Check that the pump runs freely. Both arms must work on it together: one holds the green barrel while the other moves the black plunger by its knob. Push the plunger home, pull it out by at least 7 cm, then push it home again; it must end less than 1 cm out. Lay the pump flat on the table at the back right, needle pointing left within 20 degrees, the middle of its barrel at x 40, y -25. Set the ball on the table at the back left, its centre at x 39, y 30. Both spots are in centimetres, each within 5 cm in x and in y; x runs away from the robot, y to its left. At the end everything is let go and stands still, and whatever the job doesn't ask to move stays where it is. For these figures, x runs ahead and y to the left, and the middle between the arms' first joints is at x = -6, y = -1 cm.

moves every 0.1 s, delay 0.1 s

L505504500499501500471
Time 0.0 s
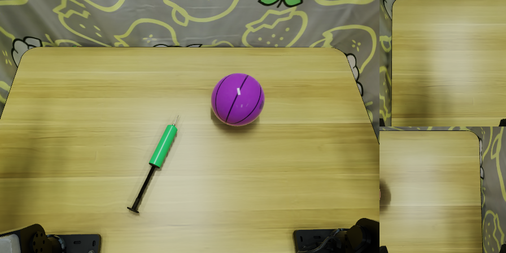C567 R595564307499587549600499503094 L418568303499590544600500501095

L510508500498502500471
L524518499496504501484
L536525499494505502500
L549533499493506502500
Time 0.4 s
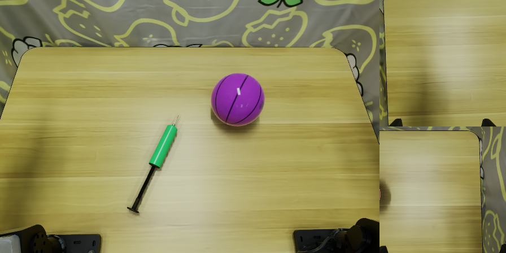C567 R595564307499587549600499503094 L422573302501592539600501497066

L553536500494505503500
L555538501494505503500
L554539503494504503500
L555541506493503503500
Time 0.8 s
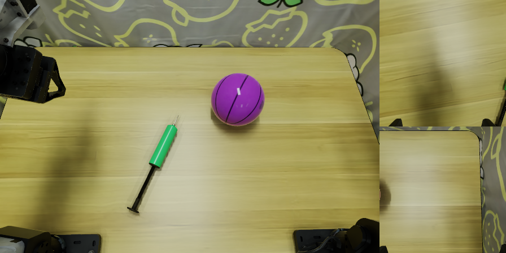C567 R595564307499587549600499503094 L442586300503596527598502482066

L556545507492503503500
L558546506491503502500
L558545505492504502500
L559545504492504502500
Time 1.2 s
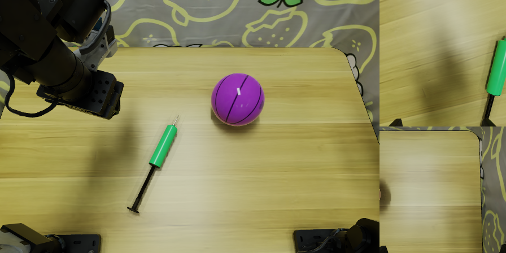C567 R595564307499587549600499503094 L461601300501599515596503472066

L560546502491505502500
L557541502492504501500
L554533504493504499500
L542520505496502498500
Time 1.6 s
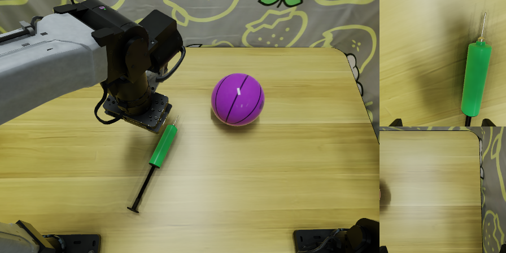C567 R595564307499587549600499503094 L479617299497600502593504463066

L531512505497501497500
L517504502
L510500501
L507498500
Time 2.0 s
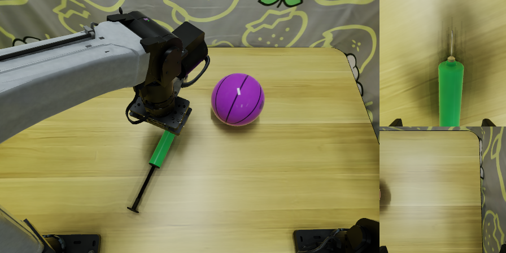C567 R595564307499587549600499503094 L487622300498600499592502461066

L506498500
L506498500
L505498500
L504499500
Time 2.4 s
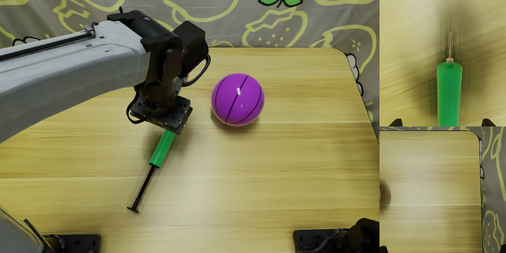C567 R595564307499587549600499503094 L488622301499600500592501462066

hold
hold
hold
hold
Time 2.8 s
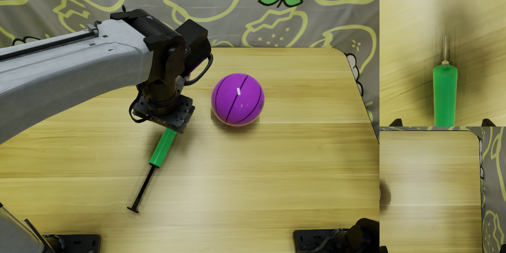C567 R595564307499587549600499503094 L489622301500600500592500462066

hold
L499503499
L500507498
L500518498
L500528497
L499538497
L501542498
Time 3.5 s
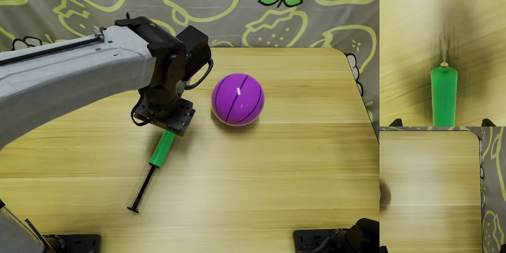C567 R595564307499587549600499503094 L489626300499600499592501462066

L502536500
L503529501
L503519502
L502513502
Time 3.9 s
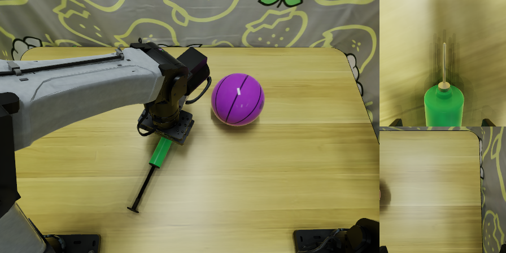C567 R595564307499587549600499503094 L489636299498600498592501462066

L500509501
L498508499
L497507498
L496507497
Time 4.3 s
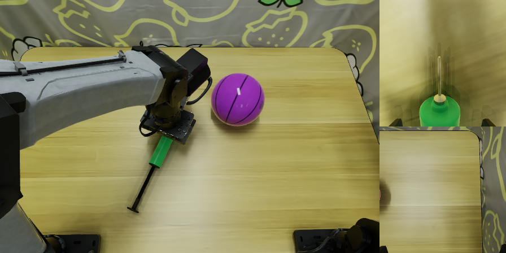C567 R595564307499587549600499503094 L490637300500600500592500462066

L496507497
L496507497
L497506497
L498503499
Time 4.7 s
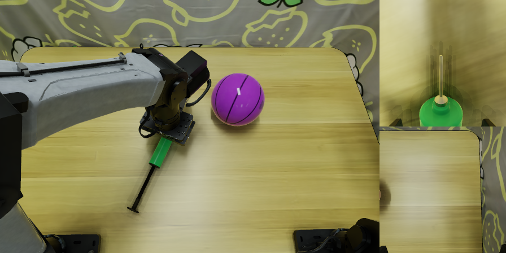C567 R595564307499587549600499503094 L489638300499600499592500462066

hold
hold
hold
L499500500500500501460
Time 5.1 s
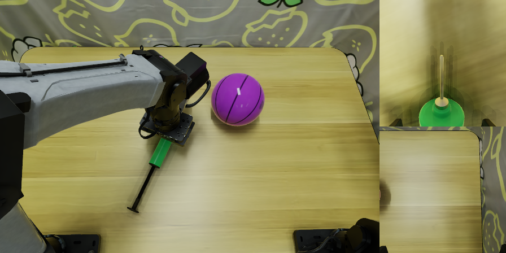C567 R595564307499587549600499503094 L489639300499600499592500462066

L499500500500500501460
L499500500500500501469
L500500500500500500487
L500500500500500500487
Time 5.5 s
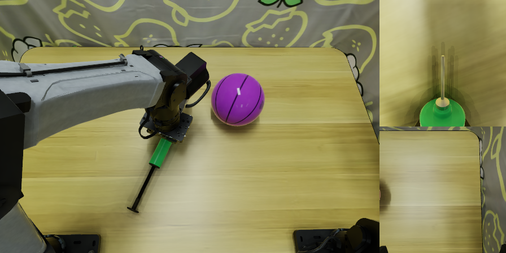C567 R595564307499587549600499503094 L489639300499600499592500462030

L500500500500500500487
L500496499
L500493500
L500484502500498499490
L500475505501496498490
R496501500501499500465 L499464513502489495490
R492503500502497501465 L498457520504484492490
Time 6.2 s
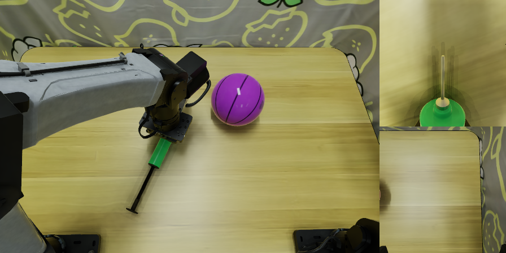C567 R595564307499587549600499503087 L489637299498600498593501463030

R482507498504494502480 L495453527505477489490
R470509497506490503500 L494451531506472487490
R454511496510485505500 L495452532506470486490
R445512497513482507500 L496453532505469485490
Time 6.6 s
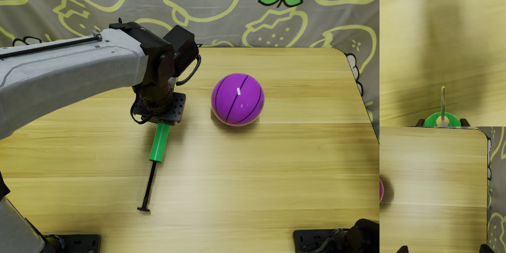C567 R590569307495586550600500510060 L487629307505600501599495484024

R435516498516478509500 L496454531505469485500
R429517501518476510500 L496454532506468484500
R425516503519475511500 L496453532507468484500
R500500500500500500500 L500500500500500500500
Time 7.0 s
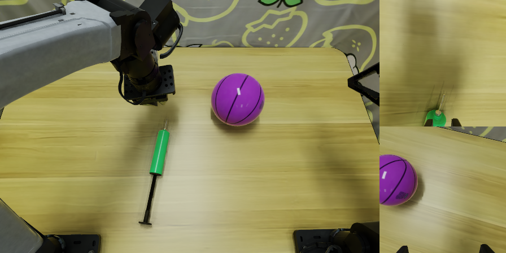C567 R570578303477580555594503534060 L484621316515599506598485515017

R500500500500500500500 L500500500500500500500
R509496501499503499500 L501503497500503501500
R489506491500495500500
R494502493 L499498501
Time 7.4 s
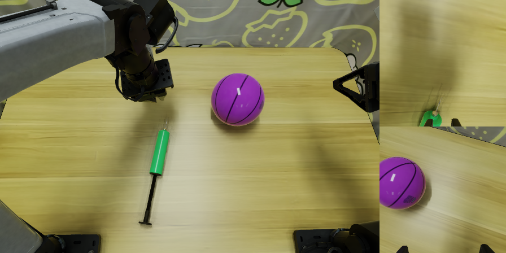C567 R568579303475579555593504537060 L483620317516599507597483520017

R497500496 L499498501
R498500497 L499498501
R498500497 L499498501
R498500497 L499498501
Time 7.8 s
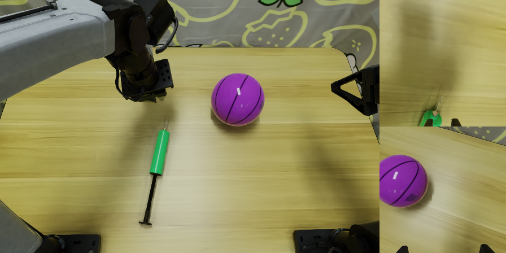C567 R568579303475579556593504537060 L483621317516599507597483520017

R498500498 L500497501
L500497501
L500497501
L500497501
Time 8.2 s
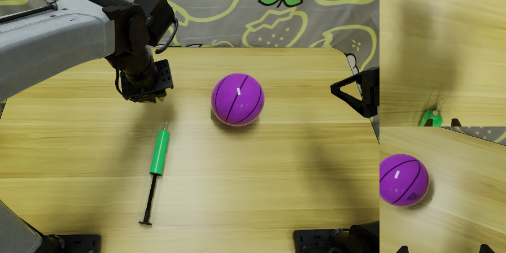C567 R567579302474579556593503538060 L483621316516599506597483520017

L501497501
L501497498500502500540
L501497495500503501540
L502498486499508504531
L502499478499512506510
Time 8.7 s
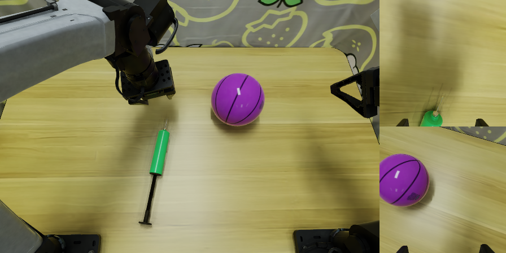C567 R567579302474579556593503538060 L483621316516599506597483519058

L503500465498517510505
L503499457497521512500
L501498459497521512500
L498498463498519511500
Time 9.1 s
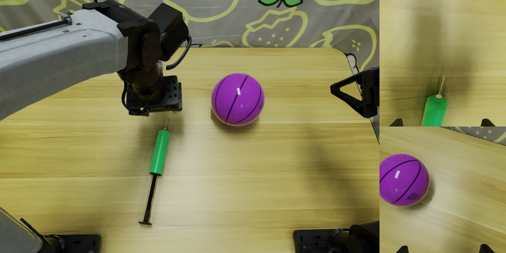C567 R567579302474579556593504538060 L486622307509600502600491503065

L495498473498514509500
L494498480499510508500
L494497490499506505500
L494497493500504504500
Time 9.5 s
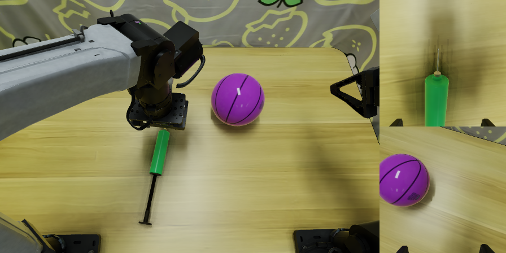C567 R567579302474579556593504538060 L487622300503600500599497490065

L495496495500502503500
L495496496500502503500
L496496496
L497496496
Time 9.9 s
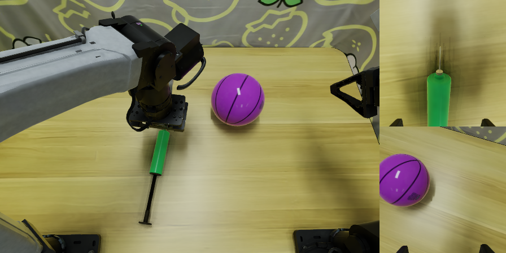C567 R567579302474579556593504538060 L486622299501600500599499488065

L498496496
L499496498
L499497499
hold
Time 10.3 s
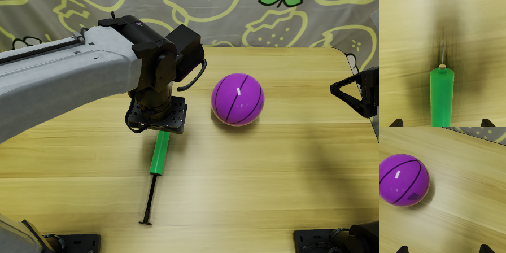C567 R567579302474579556593504538060 L486622298499600500599501487065

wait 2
L501500502
L501500502
L501500502
L501500502
L501500502
L501500502
L501503501
L501507501
L501518499
L500528497500501500500
L498538495
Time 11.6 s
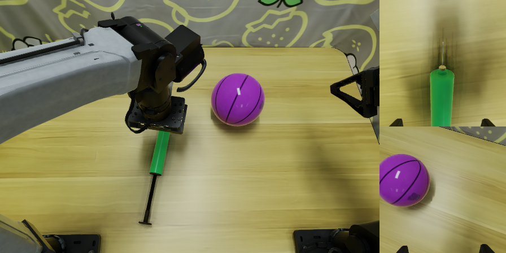C567 R567579302474579556593504538060 L485623298499600500599501487065

L500542495499502500500
L502539498
L503536498
L503529498
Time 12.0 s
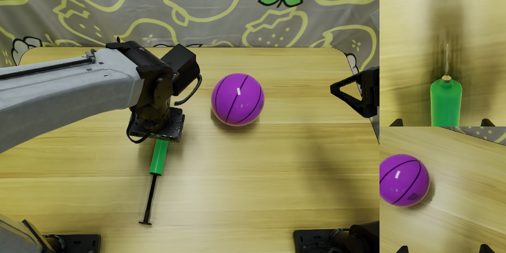C567 R567579302474579556593504538060 L485632297500600501599500486065

L501524497
L500519496
L499517495497501502500
L498517494497501502500
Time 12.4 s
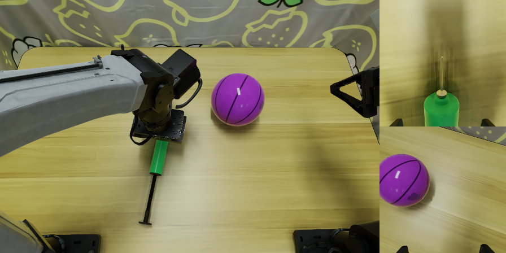C567 R567579302474579556593504538060 L486634298501600503599499486065

L497516493496501503500
L497516493496501503500
L497516492496501503500
L497514493496501502500
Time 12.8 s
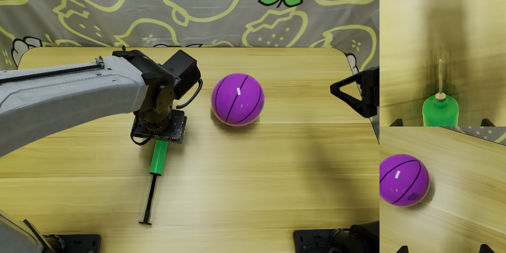C567 R567579302474579556593504538060 L486635298501600502599499485065

L498508495
L500502499
hold
hold
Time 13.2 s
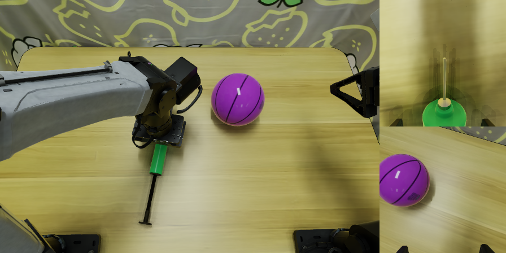C567 R567579302474579556593504538060 L485638296499600500599501484065

hold
hold
L500501500
L500503500
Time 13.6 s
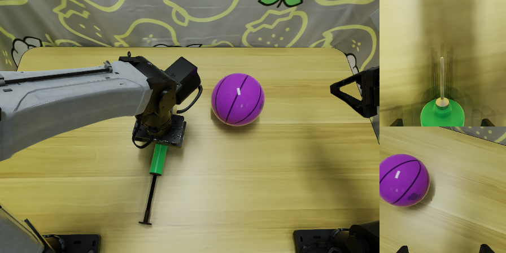C567 R567579302474579556593504538060 L485638296500600499599500484065

L499503500500499500460
L499503500500499501460
L498502500500499501469
L499502500500499501487
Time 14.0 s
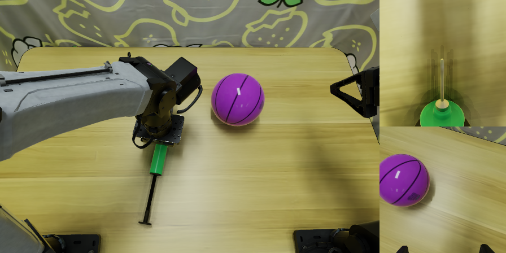C567 R567579302474579556593504538060 L485639296500600499599500484030

L499502500500499501487
L499502500500499501487
L499502500
L499502500
L499502500
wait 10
L499498500
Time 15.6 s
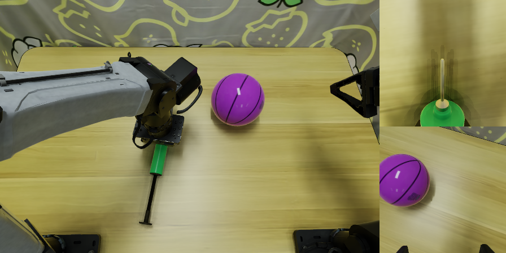C567 R567579302474579556593504538060 L485639296500600499599500485030

L499494500
L498485503500499500490
L499476506501497498490
L498465514502491495490
L499455522504487492490
R496500500501499500500 L497448532506480488490
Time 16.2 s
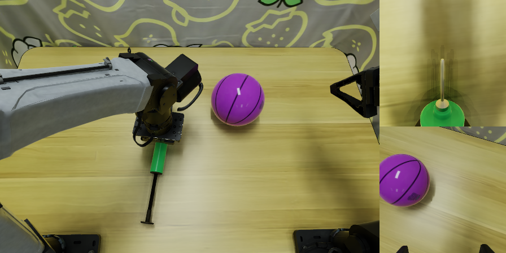C567 R567579302474579556593504538060 L485636298499600499599501490030

R493501500501498501500 L497445536507476485490
R484504500504494502500 L498442537507474483490
R477506500506492504500 L500441537508473482490
R463508499509488506500 L501441537508473481490
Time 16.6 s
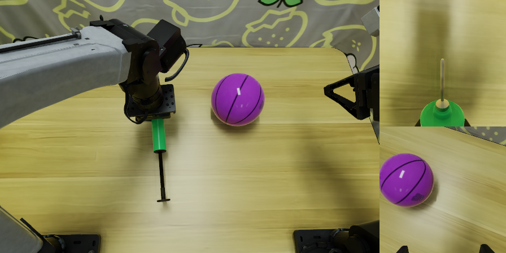C567 R564581302471579555591504542060 L482627309507600505599493515030

R454505500513486508500 L501441537509473481490
R443505502516483511500 L500439537509472480490
R437504505518481513500 L500438538510472480490
R437501507519482513500 L500437538510472480490
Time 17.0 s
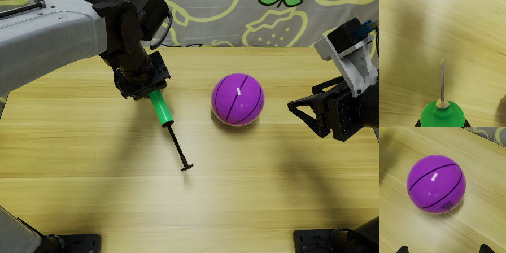C567 R549589299457573553581504559060 L481618321516598514588480542030

R440497509520483514500 L500437539510472480490
R449493510518486513500 L500440536510475482490
R457492511515488512500 L500446532509477483490
R468488510513492510500 L500458523507483487490
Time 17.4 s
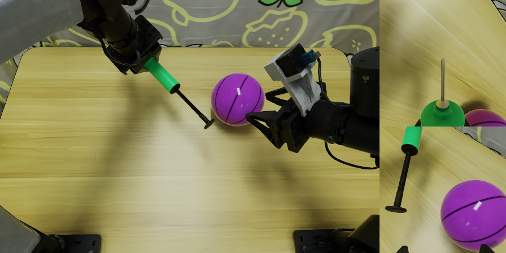C567 R532594299441562552568503574060 L479606333523594527569465563030

R477487508511494508500 L501466517506488489490
R486487505508496506500 L502474511505494492490
R492489504506498504500 L503477508505498494490
R496493503504499502500 L503479507505500495490
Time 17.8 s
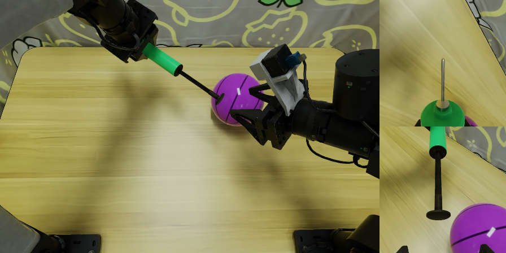C567 R525592301434553553563502577060 L479601336524592532558460571030

R497496502503499501500 L503478507505501495490
R498497502 L503478506506501495490
R499498501 L503478506506502495490
L502480504505502496490
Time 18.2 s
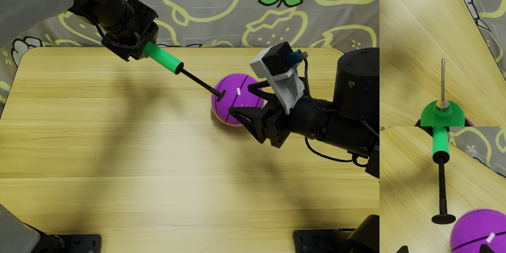C567 R525591301433551553563501578060 L479601337525591532556459572030

L502482504505501496490
L501485502504501498490
L501489500503501499490
L500490499503501499490
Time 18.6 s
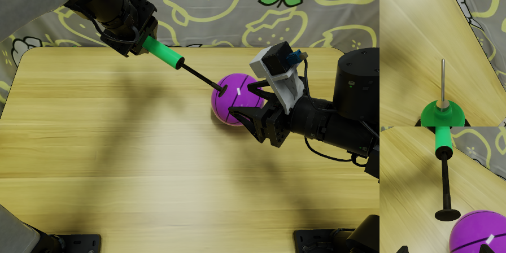C567 R525591301433551554562500578060 L479598338528590534555456571030

L500492499
L500496500
hold
L500505500
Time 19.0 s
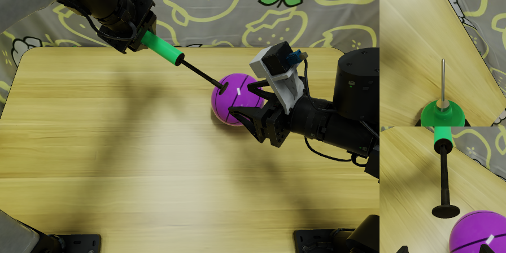C567 R525591301433551554562500578060 L480595338529588536555453569030

L500505500
L500505500
L500505499
L500505499
L499505499
L499505499
L499505499
L499505499
L500504500
L500503500
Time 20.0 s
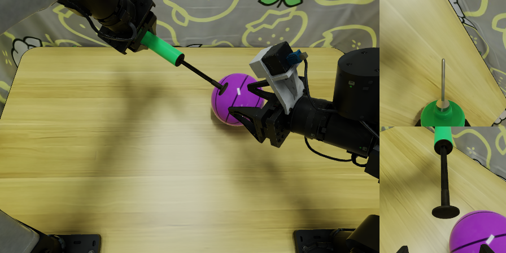C567 R525591301433551554562500578060 L480595338529589536555453569030

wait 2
R497501502
R495502504
R487504510500500500495
R481507517500500500495
R476507521500500500493
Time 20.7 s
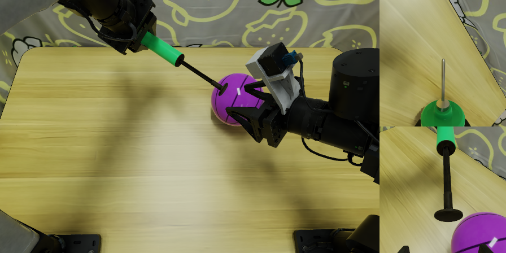C567 R523593302432552552561500579057 L480596338529589536555454569030

R475501525502501501495
R479491523504502503500
R483487521504503504500
R490487516504503504500
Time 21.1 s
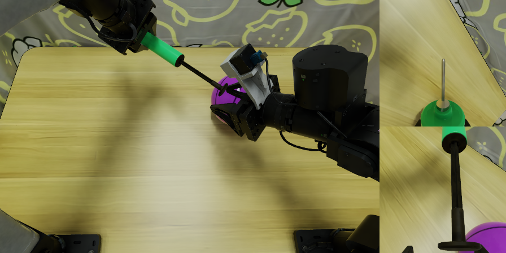C567 R516598305432554549559501581052 L480596338529589536555454569030

R494488513503503503500
R496490510502503502500
R497491509502503501500
R497492509502503501500
